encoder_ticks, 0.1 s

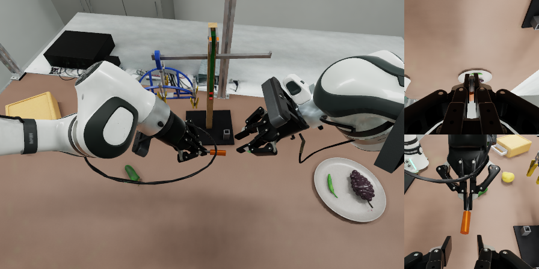R joints 19 7 13 -112 51 126 -97, 478 -70 337, -12 69 -71, 99 17 -1, 40. L joints -10 9 -34 -120 -37 150 -107, 464 33 291, 8 -59 -80, 100 8 4, 8. Camera 147 -15 839, 56 9 -82, 15 -99 0
2259,2126,2196,770,2632,3483,944,40,1931,2147,1663,686,1625,3758,828,8

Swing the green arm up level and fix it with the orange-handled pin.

2259,2130,2196,774,2636,3484,940,40,1927,2149,1651,690,1597,3788,777,0
